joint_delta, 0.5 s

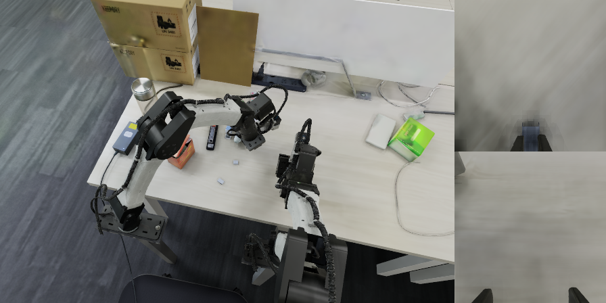R joints 0 60 17 2 -1 -1, 291 -228 76, 76 2 -66, 3 -100 0, 57. L joints -41 127 92 -38 3 9, 363 -94 19, 19 -23 -95, -77 -64 0, 11. Camera -165 -112 855, 49 11 -86, 21 -98 0

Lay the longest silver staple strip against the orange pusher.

R500500500500500500501 L500464582381500500496
